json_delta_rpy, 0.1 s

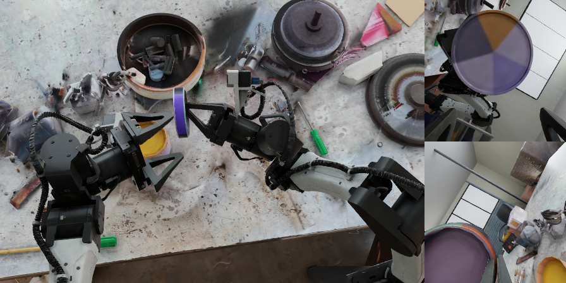R 448 28 235, 64 75 18, 45 -16 -88, 4. L 375 76 312, 21 -97 -15, 49 -3 87, 94. Camera 155 72 1041, 26 -8 -96, -31 -95 0

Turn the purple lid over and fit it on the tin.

{"right": {"position": {"x": 0.0, "y": 0.4, "z": 0.0}, "grip": 0.00}, "left": {"position": {"x": 1.2, "y": -2.8, "z": -0.8}}}
